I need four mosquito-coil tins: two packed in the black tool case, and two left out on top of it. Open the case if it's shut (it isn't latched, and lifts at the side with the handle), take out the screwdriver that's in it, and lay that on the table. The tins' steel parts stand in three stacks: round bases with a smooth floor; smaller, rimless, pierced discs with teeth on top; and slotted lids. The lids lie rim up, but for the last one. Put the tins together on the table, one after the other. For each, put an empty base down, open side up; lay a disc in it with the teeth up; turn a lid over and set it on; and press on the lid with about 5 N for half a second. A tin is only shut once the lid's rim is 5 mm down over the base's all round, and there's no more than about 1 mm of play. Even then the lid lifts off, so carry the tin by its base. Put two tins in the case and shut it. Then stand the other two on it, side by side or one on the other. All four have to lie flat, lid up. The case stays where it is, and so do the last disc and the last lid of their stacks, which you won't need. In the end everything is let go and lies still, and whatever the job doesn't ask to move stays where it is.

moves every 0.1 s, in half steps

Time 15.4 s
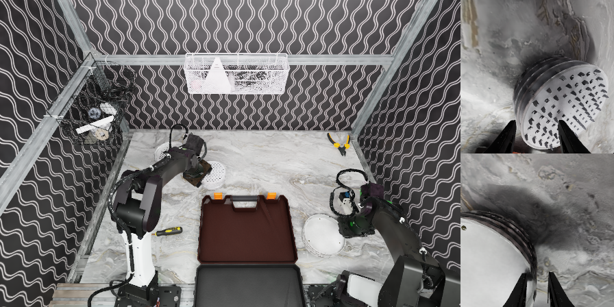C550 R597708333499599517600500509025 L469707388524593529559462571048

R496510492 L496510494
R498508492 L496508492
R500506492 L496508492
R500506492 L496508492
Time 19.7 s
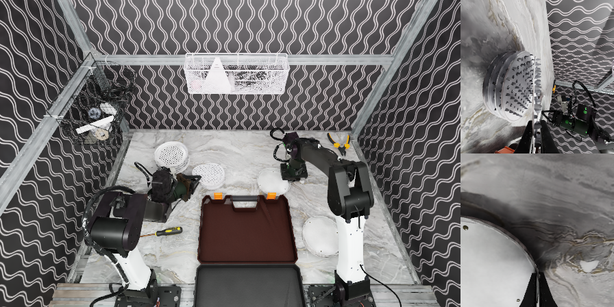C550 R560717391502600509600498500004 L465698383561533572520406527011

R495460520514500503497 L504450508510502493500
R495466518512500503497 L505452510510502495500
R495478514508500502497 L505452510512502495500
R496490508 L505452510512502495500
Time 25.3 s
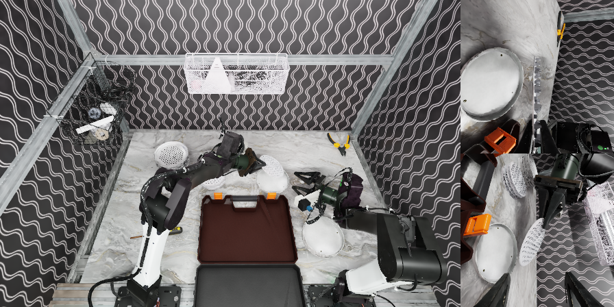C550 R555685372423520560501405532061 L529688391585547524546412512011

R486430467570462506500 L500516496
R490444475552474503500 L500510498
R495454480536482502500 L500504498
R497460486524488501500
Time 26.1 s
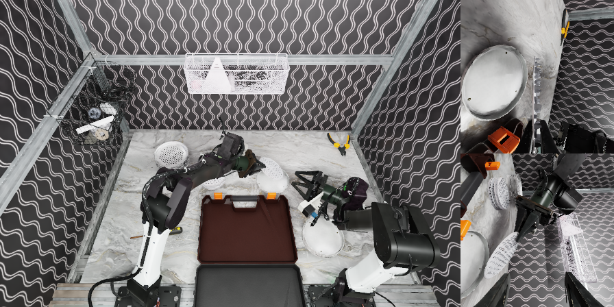C550 R553676368414501550500400503061 L529690391584549522547413514011

R502494498
R500494498
R500496498
R500496500
R500496500
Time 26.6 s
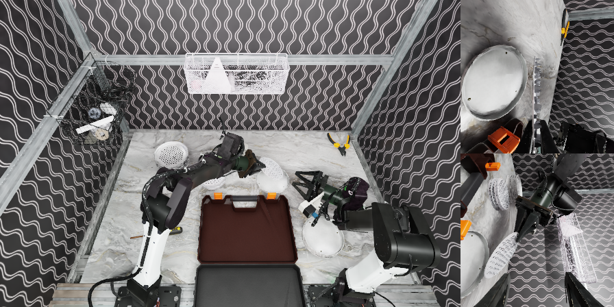C550 R553676368413501550500400503061 L529690391584549522547413514011

hold
hold
hold
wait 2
L514526507
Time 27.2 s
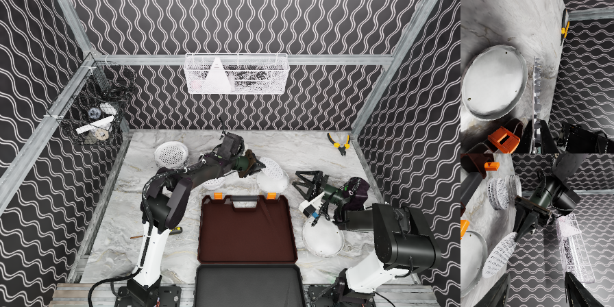C550 R553675368413501550500400502061 L529690391584549522547413514011

L529554512
L531572516
L529582512
L521562511498498504500
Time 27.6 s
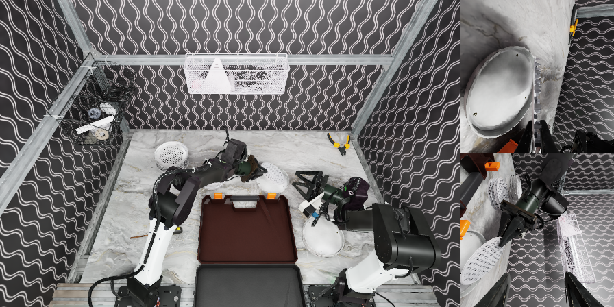C550 R553676368413501550500400502061 L532699391585549520547413514011

L513538513500496504500
L505530516501496514513
L503532516497496524513
L496544508494496536512
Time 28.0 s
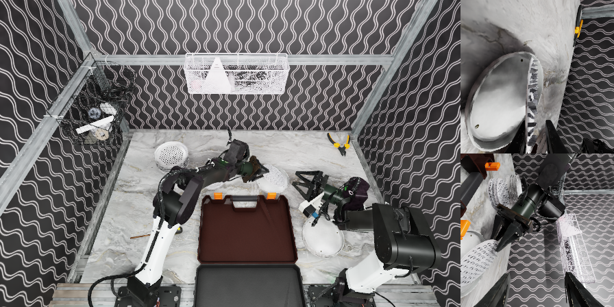C550 R553676368413501550500400502061 L534703393583552521550414514022

L486558499489496547500
L471564488485496545500
L459562482484496541500
L449552479484496533500
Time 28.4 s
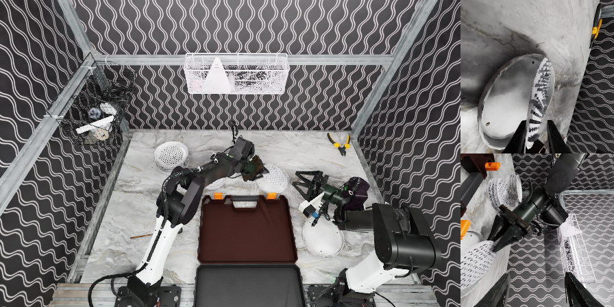C550 R553676368413501550500400502061 L533706393573565519563424516025

L447538481488496527500
L449504485491498519500
L447476485495498514500
L440456496507484518500
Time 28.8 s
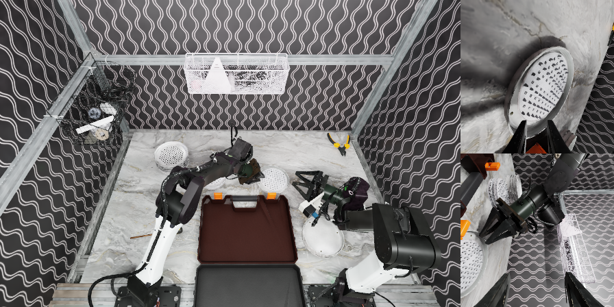C550 R553676368413501550500400502061 L528709390568571516569430519025

L438440506521472521500
L423444521536454534500
L410456537545440543500
L370466546541434552500
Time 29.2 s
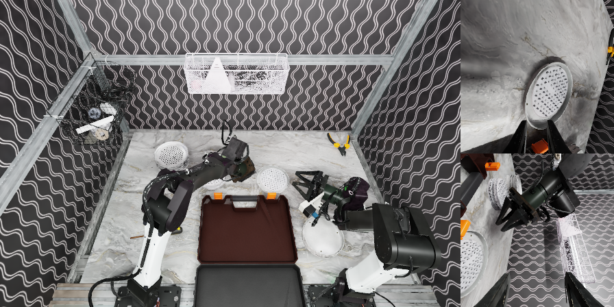C550 R553676368413501550500400502061 L518702392553576538575437521025

L334468546535434556500
L304464546526434559500
L284458545518434561500
L274460537508436562500
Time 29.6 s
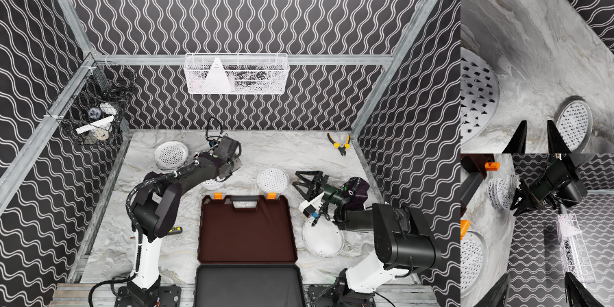C550 R553676368413501550500400502061 L498697398526578557580450533025

L273468524496440564500
L278470513488448561505
L284464511483454555500
L284474503479458549500
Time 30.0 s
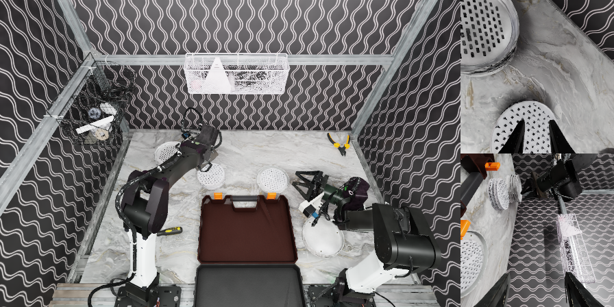C550 R553676368413501550500400502061 L464692405488581557577471557030

L285490495475462546500
L289506488468468540500
L297518486466472536500
L327520484466478530500
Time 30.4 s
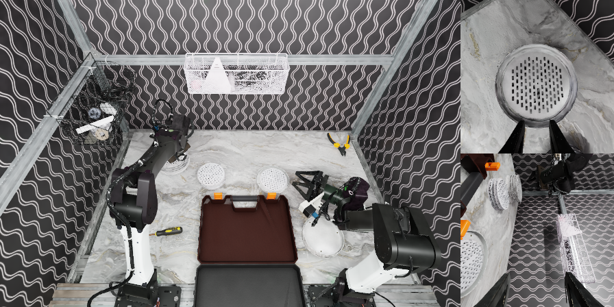C550 R553676368413501550500400502061 L432689408468582547568485572030

L357518480469482526500
L415514479475490520500
L455512477481496515500
L479512477483498513500
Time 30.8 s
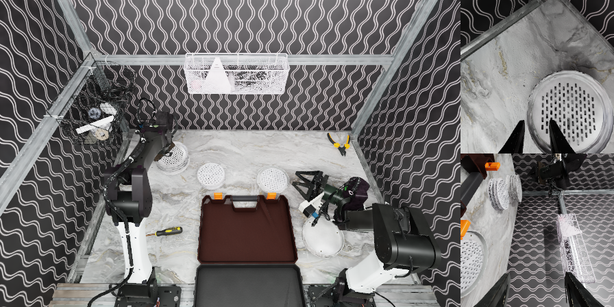C550 R553676368413501550500400502061 L419690408462584540565493576030

L485510481487498511500
L485510483487496511500
L485510485489496511500
L487508487491496511500
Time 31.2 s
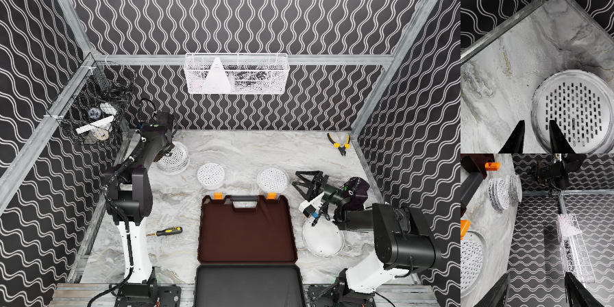C550 R553676368413501550500400502061 L418690407460584537565497576030

L491508488492498506500
L496502494
hold
hold
